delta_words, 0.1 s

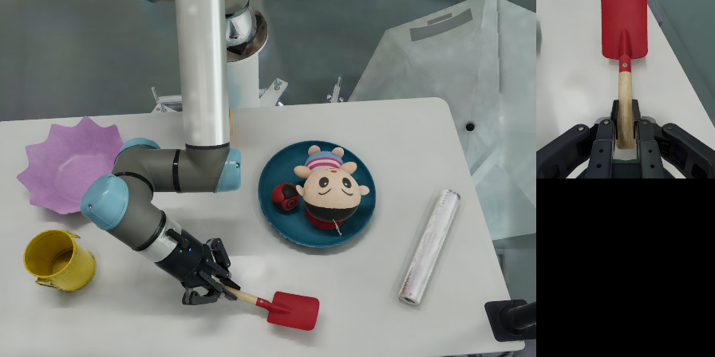R -66 828 187, 60 74 -29, -30 -13 -95, 18. Camera 887, 0 89 46, 100 -1 0

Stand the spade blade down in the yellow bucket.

R left 58 up 32 near 11 tipnear 11 ccw 7 tipleft 15 close 18
